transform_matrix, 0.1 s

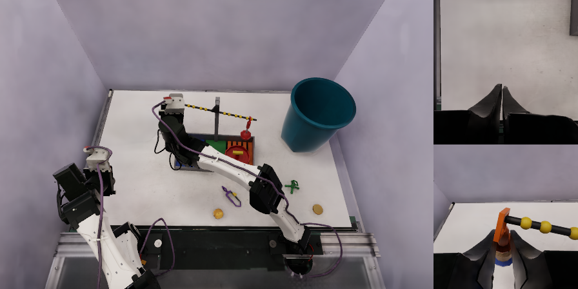R 429 175 293, 99 16 -3, 16 -97 -17, 15. L 185 366 202, 76 0 -65, 0 -100 0, 0. Camera -116 20 987, 49 -2 -87, 0 -100 2
right matrix: 0.056 0.156 0.986 0.429 -0.163 -0.973 0.163 0.175 0.985 -0.170 -0.029 0.293; gripper: 0.015
left matrix: 0.648 0.000 0.762 0.185 0.001 -1.000 -0.001 0.366 0.762 0.001 -0.648 0.202; gripper: 0.000

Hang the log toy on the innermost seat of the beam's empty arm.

right matrix: 0.048 0.156 0.987 0.430 -0.174 -0.971 0.162 0.170 0.984 -0.179 -0.019 0.294; gripper: 0.000
left matrix: 0.648 -0.001 0.762 0.186 -0.001 -1.000 -0.001 0.366 0.762 0.000 -0.648 0.202
